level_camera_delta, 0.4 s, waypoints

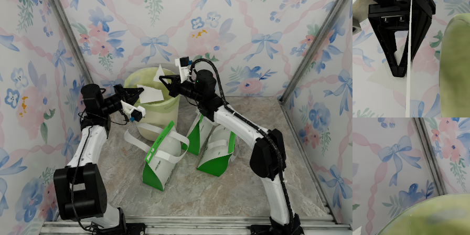R -55 518 632, -88 -7 47, 42 35 84, 0. L -138 531 572, 79 0 61, -3 100 4, 0. Camera 899, 0 77 64, 100 0 0

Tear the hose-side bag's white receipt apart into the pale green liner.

R501496500500500501499 L500506499498500499499
